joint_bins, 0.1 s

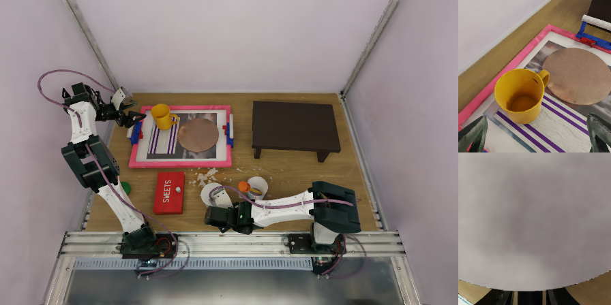R joints 84 96 53 -26 23 46, 103 35 38, 42 28 -87, 56 -83 0, 16. L joints 26 117 106 -63 59 71, 456 365 212, 51 -71 -49, -81 -58 0, 68. Camera -173 16 950, 51 0 -86, 0 -100 0

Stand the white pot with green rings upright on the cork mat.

128 126 131 123 128 128 0 130 121 120 133 134 123 178
